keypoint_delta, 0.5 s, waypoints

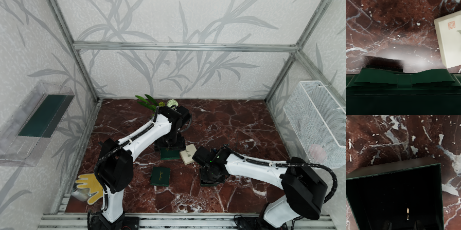R 183 839 306, 3 99 14, 99 0 -17, 23. L -6 736 395, -1 100 0, 100 1 8, 84. Camera 885, 1 77 63, 100 -1 0

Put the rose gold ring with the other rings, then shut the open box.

R506516501496502496505501495 L500500500496500499504500500
